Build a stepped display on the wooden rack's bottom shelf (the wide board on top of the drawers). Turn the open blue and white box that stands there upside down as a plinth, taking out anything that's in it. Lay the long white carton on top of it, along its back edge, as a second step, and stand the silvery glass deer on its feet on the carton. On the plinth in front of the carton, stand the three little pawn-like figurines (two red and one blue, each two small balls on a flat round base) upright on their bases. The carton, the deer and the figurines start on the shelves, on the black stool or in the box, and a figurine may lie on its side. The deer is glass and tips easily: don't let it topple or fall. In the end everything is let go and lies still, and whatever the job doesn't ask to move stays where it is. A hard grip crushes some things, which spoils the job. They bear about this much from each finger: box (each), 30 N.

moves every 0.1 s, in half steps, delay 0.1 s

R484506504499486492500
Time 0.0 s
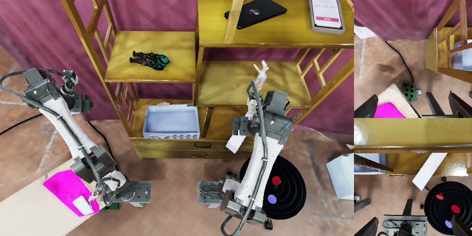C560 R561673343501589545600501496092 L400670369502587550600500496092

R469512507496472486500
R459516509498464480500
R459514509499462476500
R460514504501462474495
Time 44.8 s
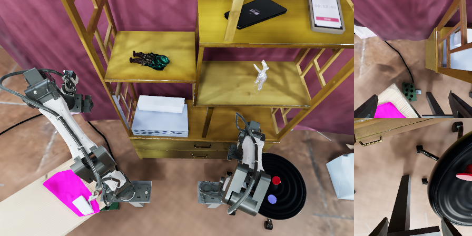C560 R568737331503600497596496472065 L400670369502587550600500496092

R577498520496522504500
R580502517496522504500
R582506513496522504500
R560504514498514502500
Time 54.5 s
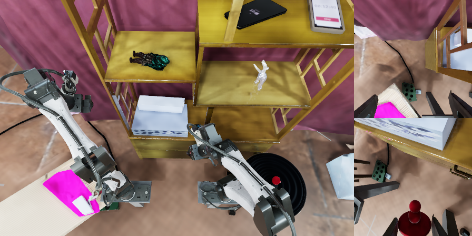C560 R511726338455586526587535535041 L400670369502587550600500496092

R445484544518490502500
R433480554522486502500
R454488539516492500500
R454490539518492500500
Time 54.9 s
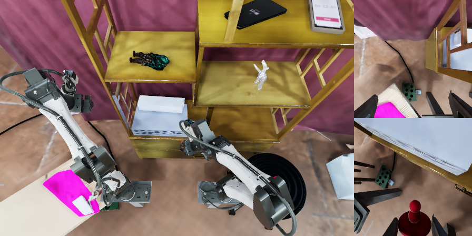C560 R502723345450581531583534544041 L400670369502587550600500496092

R445488546522490500500
R432486556524488501500
R452494539518490498500
R450496540520490498500
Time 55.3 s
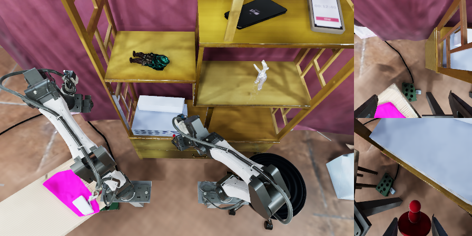C560 R493720352445575536579533552041 L400670369502587550600500496092

R441494547526490499500
R428492556530488499500
R452500537520492496500
R450502538522492496500
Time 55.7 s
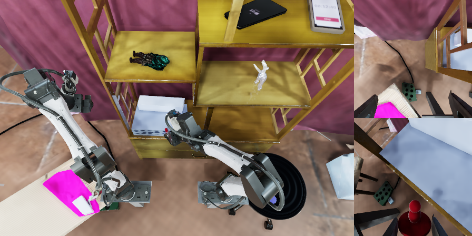C560 R484718359441569542575528560041 L400670369502587550600500496092

R439498547528492499500
R427498552532490498500
R427508552532492498500
R425510552534492498500
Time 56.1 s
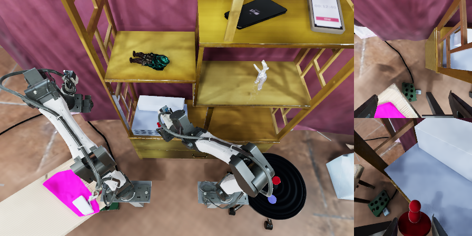C560 R475716366436560549571521567041 L400670369502587550600500496092

R431514548532494497500
R434518541530496497500
R438520537528496497500
R445524532524498495500
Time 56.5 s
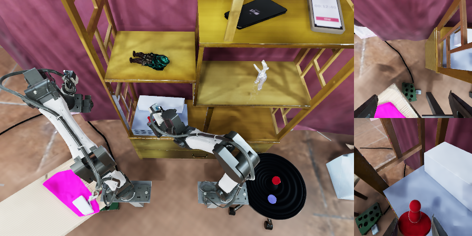C560 R464715374432548555567511573041 L400670369502587550600500496092

R460524522517498494500
R466526518515500494500
R469524513514500496500
R471528511510500497500
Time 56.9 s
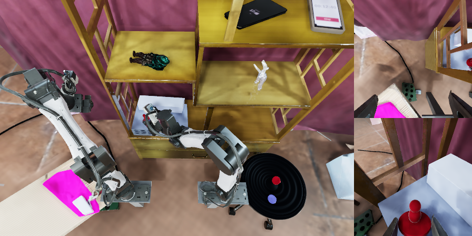C560 R458717378431542559566505575041 L400670369502587550600500496092

R475530509508500497500
R477524507508500497500
R478526504506500495500
R480528504
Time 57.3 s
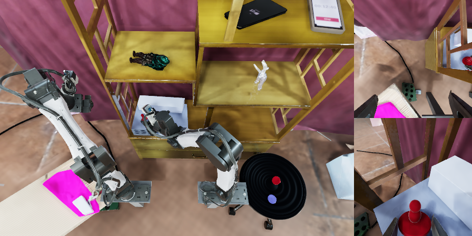C560 R456719380430540560566502575041 L400670369502587550600500496092

R480530504
R484528502
R486522502
R486516500
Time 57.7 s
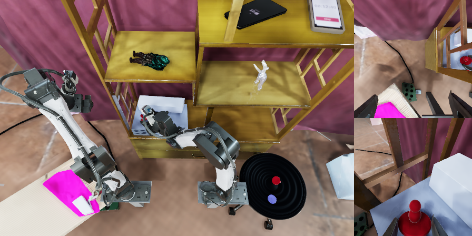C560 R455722380431540560566501575041 L400670369502587550600500496092

R486516500
R488516499
R488516499
R492514499
R496508500
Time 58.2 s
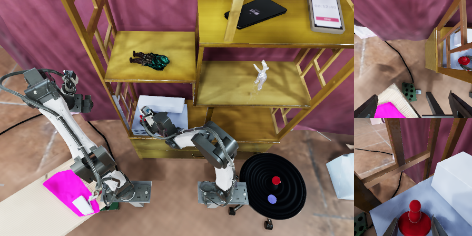C560 R454723380431541560566500575041 L400670369502587550600500496092

hold
hold
hold
hold
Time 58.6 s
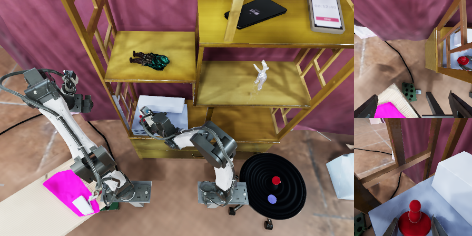C560 R453723380431540561566500575041 L400670369502587550600500496092

R500502500500500500525
R500502500500500500525
R500500500500500500513
hold
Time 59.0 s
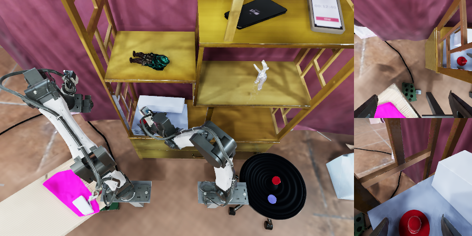C560 R453724381432540561566500575065 L400670369502587550600500496092

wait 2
R507484491
R516470484
R539458472492504499500
R560444461486506500500
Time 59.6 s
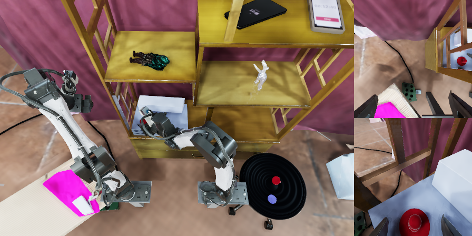C560 R454723380432542560566500575065 L400670369502587550600500496092

R559452465488508501500
R567472465482510502500
R580498459472514497500
R592506456467516496500
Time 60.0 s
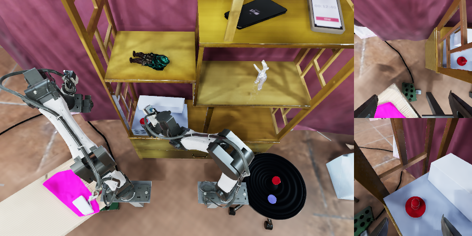C560 R461715373434548558567503574065 L400670369502587550600500496092

R592496460470520501500
R592500458470520501500
R591510454468520500500
R567512467476516503500
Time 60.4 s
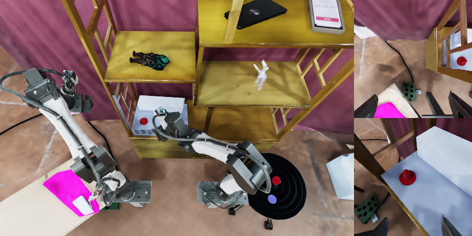C560 R475715367442559556574510566065 L400670369502587550600500496092

R562516463476516503500
R571526454472516499500
R585530446468520498500
R564518461476516503500
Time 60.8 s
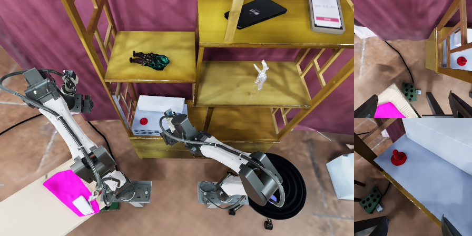C560 R485716361448568552579516559065 L400670369502587550600500496092

R562520461476516503500
R571532452472518499500
R580538443470520497500
R560528457478516500500
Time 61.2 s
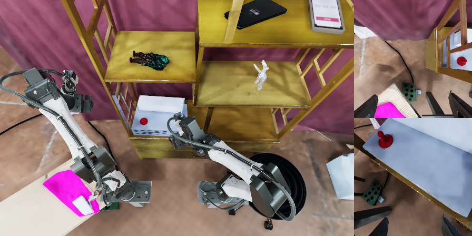C560 R495718354454575548584520550065 L400670369502587550600500496092

R558530457478518500500
R567538448474520499500
R578546441470522497500
R557536455476518501500
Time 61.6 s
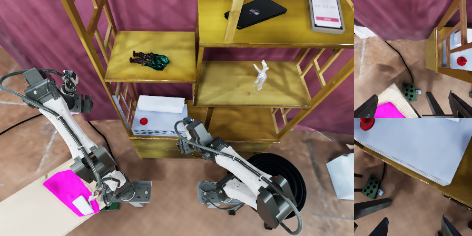C560 R505721348460581544589522540065 L400670369502587550600500496092

R554538456476518501500
R561546449474520499500
R572552442470524497500
R552540456478518500500
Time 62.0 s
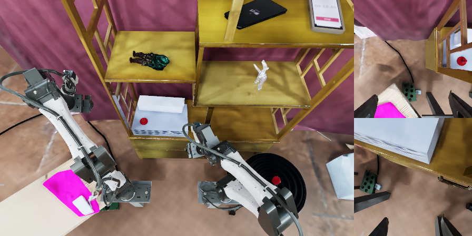C560 R515725342467586539593523529065 L400670369502587550600500496092

R552542460478520500500
R562548457474524499500
R565552455472526497500
R569544464472528497500
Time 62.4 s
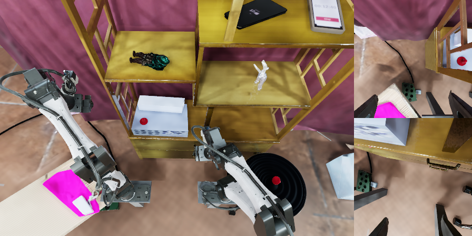C560 R525730338474590534596523513065 L400670369502587550600500496092

R575540470472532497500
R554532476478522500500
R554526480478524500500
R563522483476530501500
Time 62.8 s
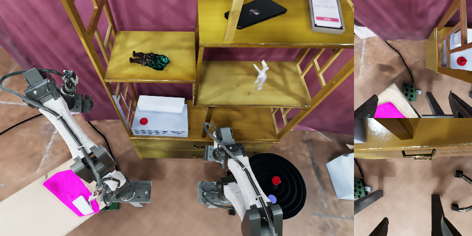C560 R536733336482594528598521493065 L400670369502587550600500496092

R549514487480522502500
R550500497484522502500
R561490503484528502500
R551490502488524501500
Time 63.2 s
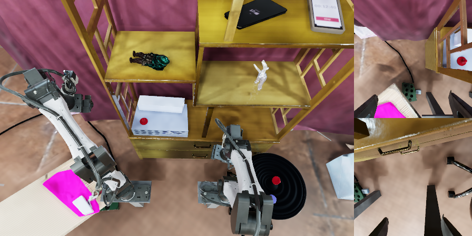C560 R546736335487598518595517475065 L400670369502587550600500496092

R556490500486524502500
R568490493484528502500
R562490495486526502500
R563492491486526502500
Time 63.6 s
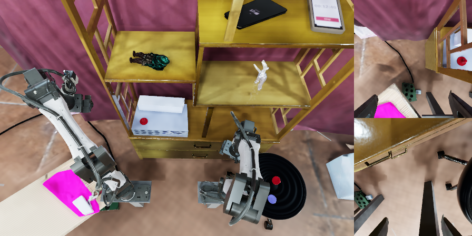C560 R557735337489599512589515458065 L400670369502587550600500496092

R571492486482528502500
R565492485484526502500
R568494478484526504500
R573494472482528504500
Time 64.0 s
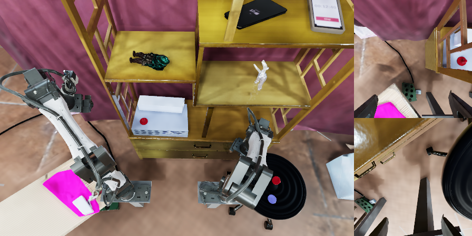C560 R568734336489599505582512443065 L400670369502587550600500496092

R569496472484526504500
R569498466485526506500
R570498458483528508500
R570500456483528508500
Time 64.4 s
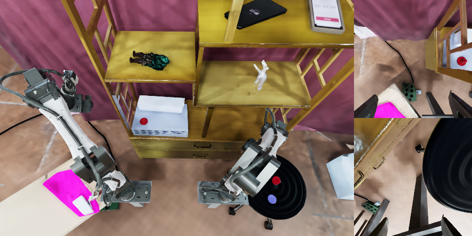C560 R581733333487599499571508430065 L400670369502587550600500496092

R565504451485526510500
R564504445485526512500
R564506439485528512500
R559508435485528512500
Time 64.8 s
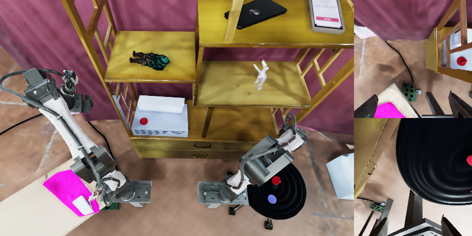C560 R593734326482598493558505419065 L400670369502587550600500496092

R555510430485526514500
R552510426486526516500
R534508444491518511500
R528510441491518511500
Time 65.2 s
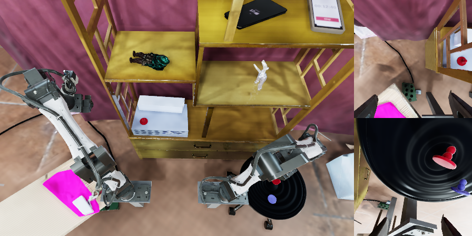C560 R604736316474596490545502411065 L400670369502587550600500496092

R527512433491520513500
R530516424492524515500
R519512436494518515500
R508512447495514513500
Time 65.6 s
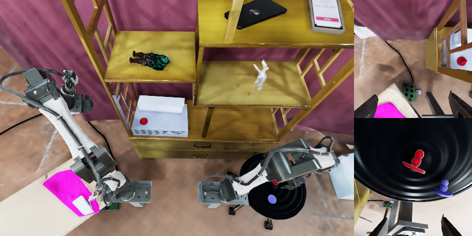C560 R610739307468594489534501406065 L400670369502587550600500496092

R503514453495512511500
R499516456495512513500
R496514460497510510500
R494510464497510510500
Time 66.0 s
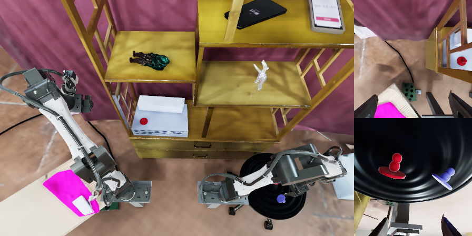C560 R613742301464593490528500404065 L400670369502587550600500496092

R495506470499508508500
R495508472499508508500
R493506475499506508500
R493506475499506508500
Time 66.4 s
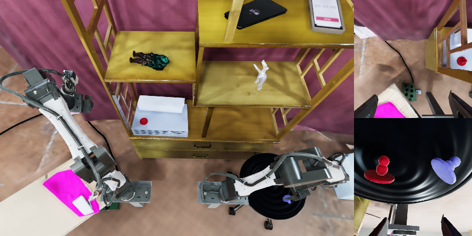C560 R614743297462592490525500403065 L400670369502587550600500496092

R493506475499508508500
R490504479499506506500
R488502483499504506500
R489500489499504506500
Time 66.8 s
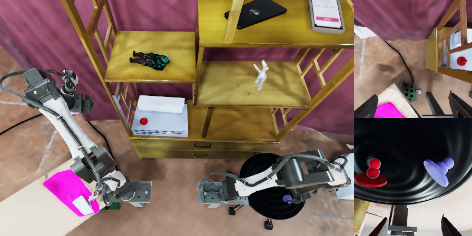C560 R614744295461591490523500403065 L400670369502587550600500496092

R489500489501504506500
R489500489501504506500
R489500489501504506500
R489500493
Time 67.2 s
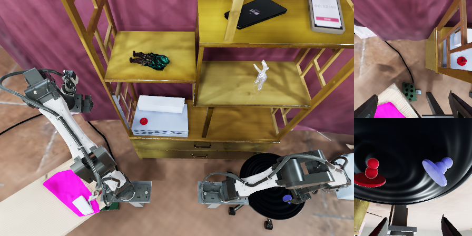C560 R614745294460591490523500403065 L400670369502587550600500496092

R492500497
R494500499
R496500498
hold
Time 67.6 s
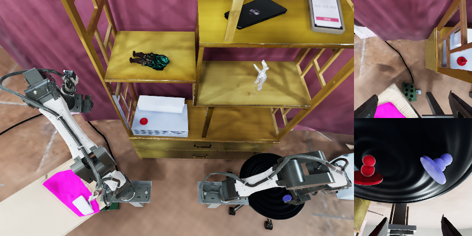C560 R613744294459591491522500402065 L400670369502587550600500496092

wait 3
R498500500500516500500
R500500500500532500500
R504500500500544500500
R509500505500552498500
R515498508500556498500
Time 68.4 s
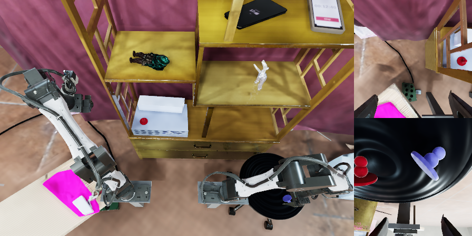C560 R612745292456590495509499400065 L400670369502587550600500496092

R517496510502556496500
R521498508502558498500
R523498508502558498500
R529496505500558498500
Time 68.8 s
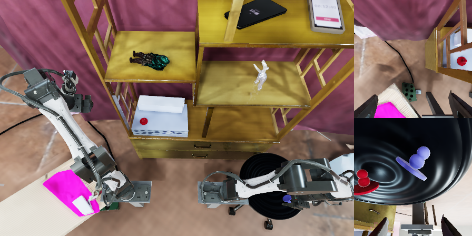C560 R614745291457590507483499402065 L400670369502587550600500496092

R531494505500558498500
R536492502500558498500
R540492498502558498500
R544490495502554498500
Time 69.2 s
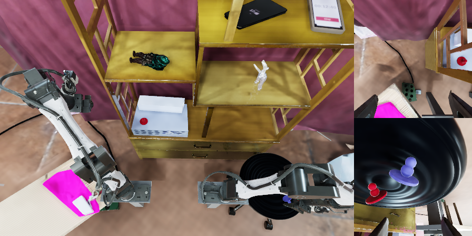C560 R618744290460590517457498410065 L400670369502587550600500496092

R544490495502550498500
R540490498502542498500
R528492503502530500500
R524496501502524500500
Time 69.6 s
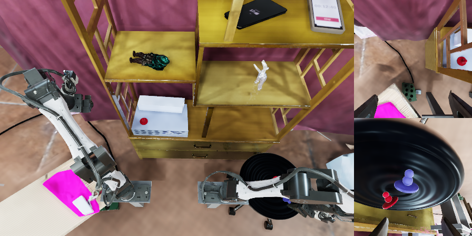C560 R623743288466590525438498422065 L400670369502587550600500496092

R524498501502522498500
R526498499502524498500
R528496497500524498500
R530498497500524496500
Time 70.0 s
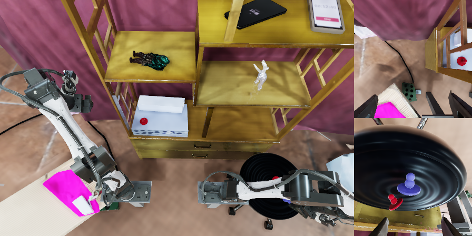C560 R625744287467590529431498428065 L400670369502587550600500496092

R526498497502520496500
R520498500502516498500
R518498502502510496500
R515498504502508496500
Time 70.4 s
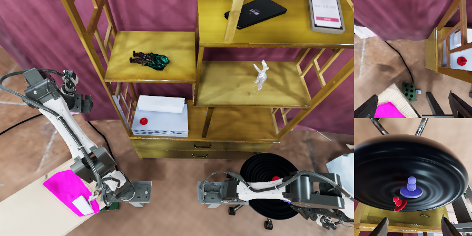C560 R627744286469590531426498433065 L400670369502587550600500496092

R515496504502506496500
R515496504502506496500
R512498503
R508498501
